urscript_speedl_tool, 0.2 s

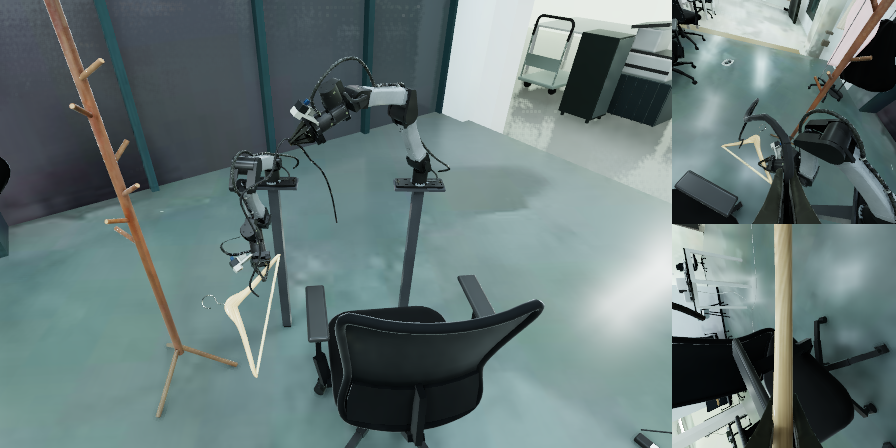R -272 1063 1150, 24 59 -77, -28 80 52, 11. L -137 541 1205, -84 43 -32, -46 -26 85, 6. Camera 1779, 0 58 82, 100 0 0

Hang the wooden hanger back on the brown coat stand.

speedl(in_tool([0.002, 0.000, -0.001, 0.00, 0.00, 0.00]), a=5) # right
rq_move(255) # right
speedl(in_tool([0.000, 0.000, 0.000, 0.00, 0.00, 0.00]), a=5) # left
rq_move(255) # left
